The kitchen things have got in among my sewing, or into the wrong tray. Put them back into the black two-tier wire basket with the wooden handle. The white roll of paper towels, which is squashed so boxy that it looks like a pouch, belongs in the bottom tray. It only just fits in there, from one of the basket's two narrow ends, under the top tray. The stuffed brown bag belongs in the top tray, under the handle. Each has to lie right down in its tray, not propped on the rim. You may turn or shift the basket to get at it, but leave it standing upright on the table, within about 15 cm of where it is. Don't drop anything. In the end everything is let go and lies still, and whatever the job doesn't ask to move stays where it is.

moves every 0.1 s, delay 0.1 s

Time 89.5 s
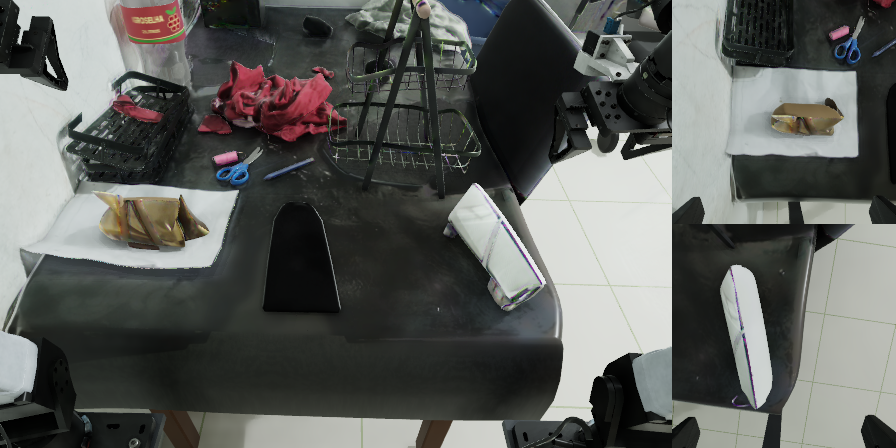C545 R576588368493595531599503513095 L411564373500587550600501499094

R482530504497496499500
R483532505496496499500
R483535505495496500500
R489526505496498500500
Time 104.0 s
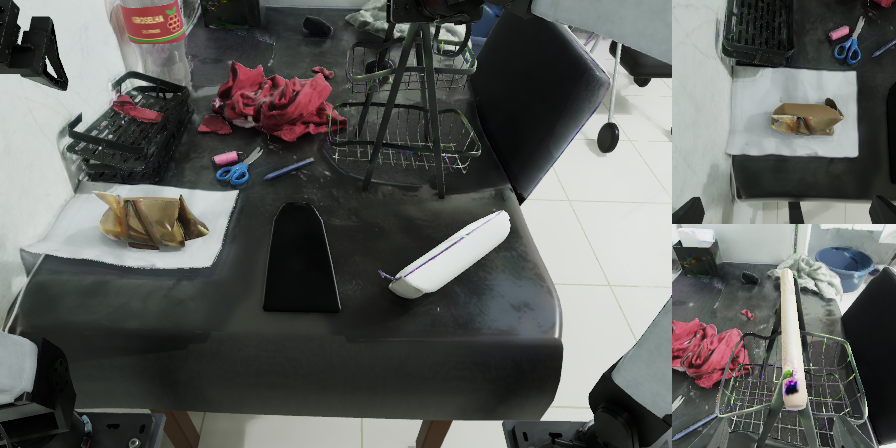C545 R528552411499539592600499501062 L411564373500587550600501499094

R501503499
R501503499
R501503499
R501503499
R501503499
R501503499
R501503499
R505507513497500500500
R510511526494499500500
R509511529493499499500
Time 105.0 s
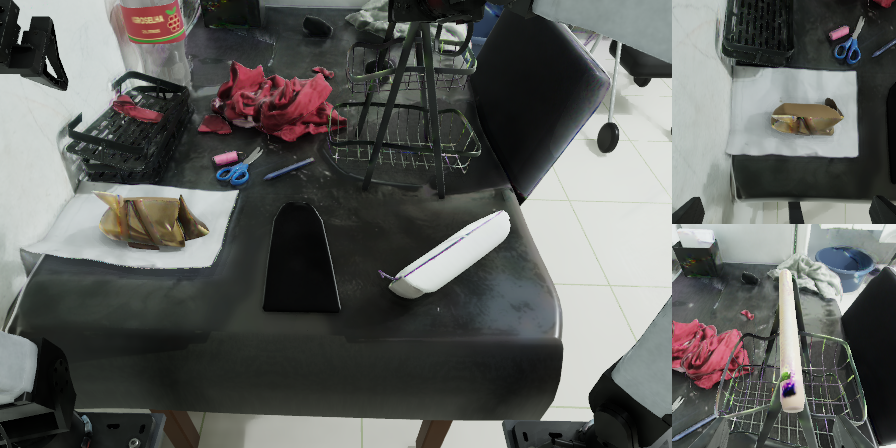C545 R530553414500540592600500501062 L411564373500587550600501499094

R502514532494498499494
R495518531496497499494
R493515524497497499500
R494513525
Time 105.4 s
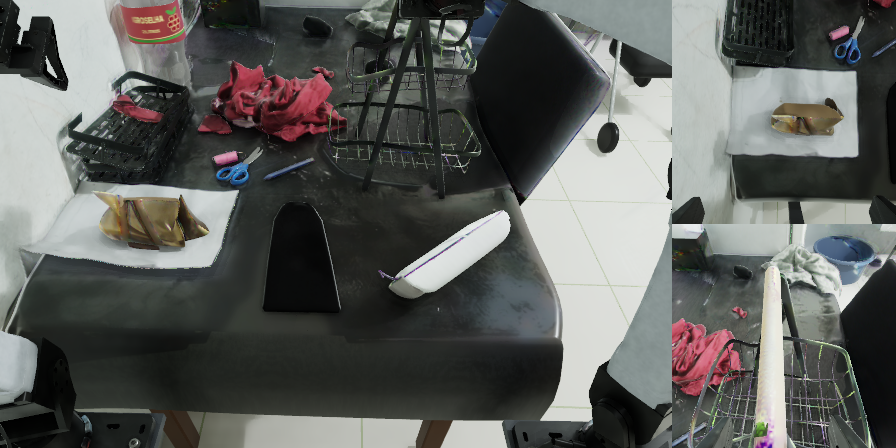C545 R532559424500545589600499501056 L411564373500587550600501499094

R494507527
R495500524502498501495
R496499520503499501495
R496497513503499501500
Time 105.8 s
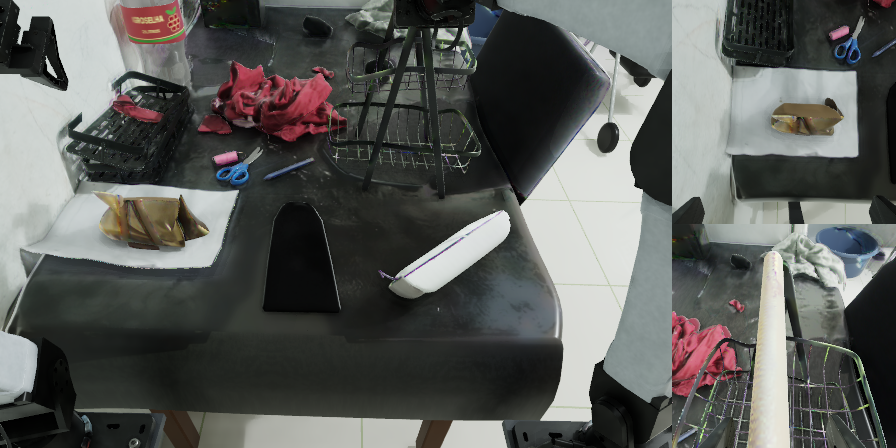C545 R532563430500547588600498501052 L411564373500587550600501499094

R495494510503499501500
R495492509503499502460
R496492508503499502460
R497494507503500501467
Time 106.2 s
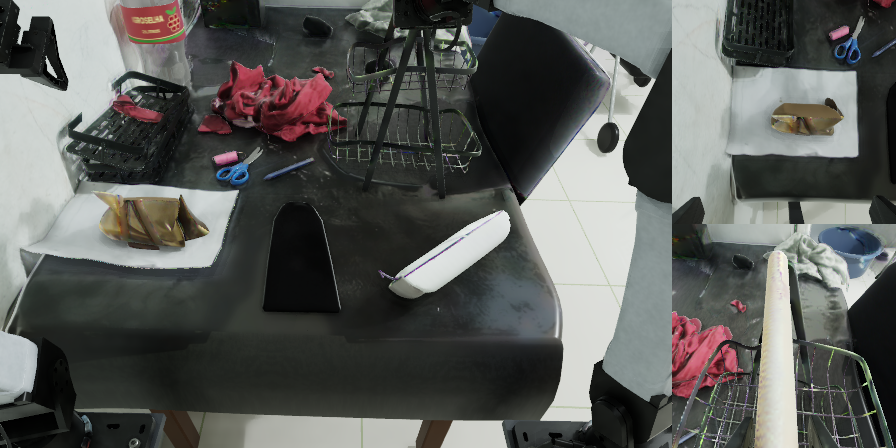C545 R530563431498547588600498503026 L411564373500587550600501499094

R499494507503501501474
R499494507503501501474
R499494507503501501474
R499492506503501501490
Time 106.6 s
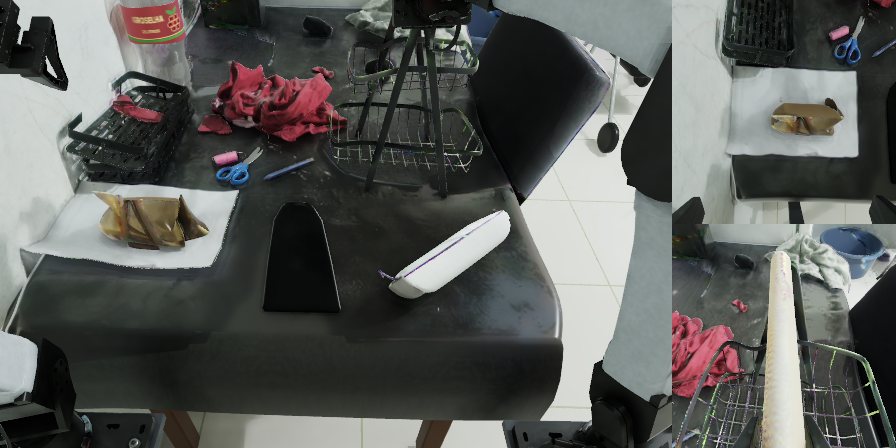C545 R530563431498547588600498503026 L411564373500587550600501499094

R499489505503501501490
R500488503503499501490 L514506498503503499500
R501488501502497501490 L528511496506506498500
R501487499502496501490 L531511496507506498500
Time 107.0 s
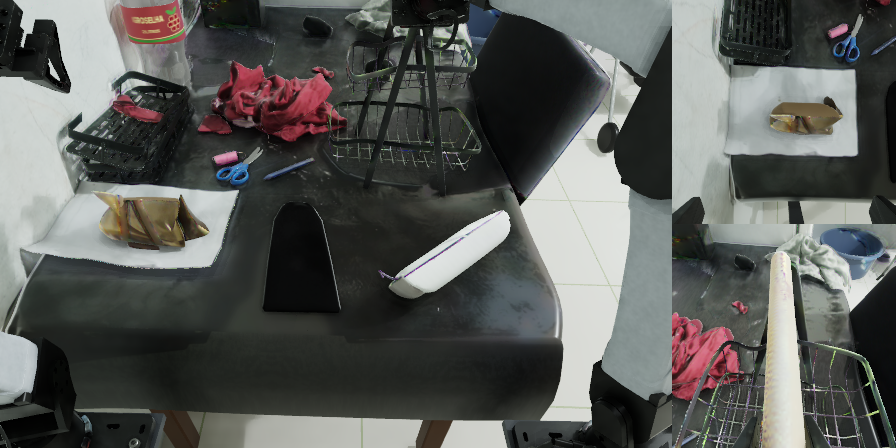C545 R530563432498547588600498504026 L415568372503587548600500495094

R501488497502492501490 L533505499511505497500
R501488495503489501490 L533503503514504497500
R501488494503488501490 L530505504512503497500
R500488490503484501490 L530504505513503497500
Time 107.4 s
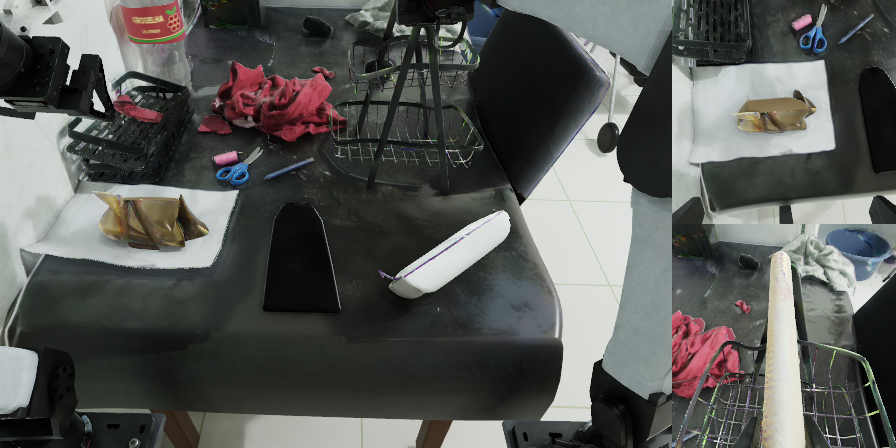C545 R532563434493547588600498509026 L428573368511584553599497484094

R498488487502480502490 L531503507514503496500
R496488485502480502490 L529503506513502496500
R493488483502477502490 L531503506513502496500
R491488481502474502490 L532502507514502495500
